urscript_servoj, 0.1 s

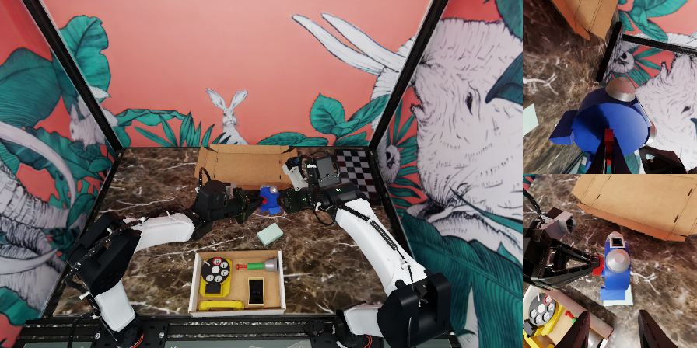R joints 19 77 69 -43 -17 3, 322 -139 212, 47 47 -75, 46 -85 -26, 42. L joints -39 103 56 28 21 -94, 357 -63 154, 46 -83 -31, 32 -17 93, 7. Camera -126 -58 870, 64 -1 -77, -1 -100 0
servoj([0.3369, 1.3352, 1.2025, -0.7495, -0.3042, 0.0456]) # right
rq_move(144) # right
servoj([-0.6807, 1.7975, 0.9767, 0.4879, 0.3641, -1.6443]) # left
rq_move(237) # left

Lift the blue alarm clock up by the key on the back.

servoj([0.3386, 1.3478, 1.1973, -0.7327, -0.3004, 0.0528]) # right
rq_move(143) # right
servoj([-0.6815, 1.7892, 0.9771, 0.5191, 0.3794, -1.6368]) # left
rq_move(255) # left
